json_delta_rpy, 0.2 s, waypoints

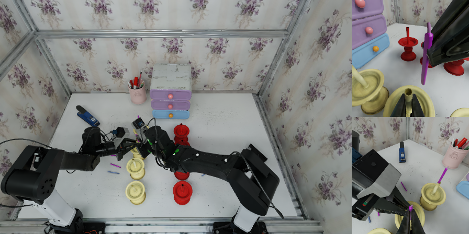R 314 88 177, 63 65 -42, 72 -69 1, 3. L 329 113 104, 37 -89 -26, -92 -39 1, 10. Camera -139 -54 861, 63 -1 -77, -1 -100 1

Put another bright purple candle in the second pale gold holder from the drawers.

{"right": {"position": {"x": 7.8, "y": 8.7, "z": 3.2}, "rotation": {"roll": 0.6, "pitch": -0.6, "yaw": 0.2}, "grip": 0.00}, "left": {"rotation": {"roll": 0.0, "pitch": 0.1, "yaw": 0.0}, "grip": 0.06}}
